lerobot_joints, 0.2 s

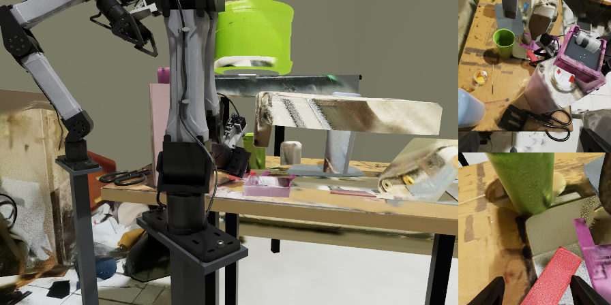R joints 43 93 17 44 19 16, 283 -110 24, 79 31 -53, 32 -94 -8, 63. L joints -26 60 89 -77 27 12, 171 149 345, 34 -65 -68, -77 -61 19, 92. Camera -265 -733 238, 63 75 -20, 77 -64 1
{"right_j1.pos": 43.3, "right_j2.pos": 93.3, "right_j3.pos": 16.7, "right_j4.pos": 43.7, "right_j5.pos": 18.6, "right_j6.pos": 16.2, "right_grip.pos": 68, "left_j1.pos": -25.6, "left_j2.pos": 59.7, "left_j3.pos": 89.0, "left_j4.pos": -77.5, "left_j5.pos": 26.8, "left_j6.pos": 11.6, "left_grip.pos": 100}

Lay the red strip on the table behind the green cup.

{"right_j1.pos": 43.9, "right_j2.pos": 94.4, "right_j3.pos": 15.3, "right_j4.pos": 44.2, "right_j5.pos": 20.0, "right_j6.pos": 16.2, "right_grip.pos": 68, "left_j1.pos": -25.6, "left_j2.pos": 59.7, "left_j3.pos": 89.0, "left_j4.pos": -77.5, "left_j5.pos": 26.8, "left_j6.pos": 11.6, "left_grip.pos": 100}
